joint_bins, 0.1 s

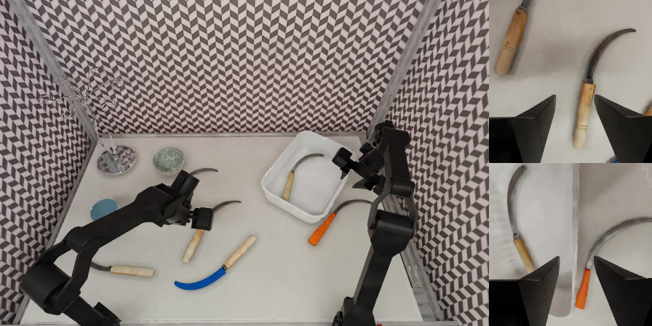R joints -18 126 114 -74 -17 17, 438 -393 109, 16 25 -96, -54 -79 -30, 43. L joints -32 95 65 -41 -6 -21, 316 127 83, 33 -9 -94, -18 -98 3, 49. Camera -110 -53 890, 63 0 -78, 0 -100 -1

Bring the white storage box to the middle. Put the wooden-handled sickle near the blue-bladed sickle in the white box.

128 128 127 128 128 128 127 122 126 123 131 128 132 145
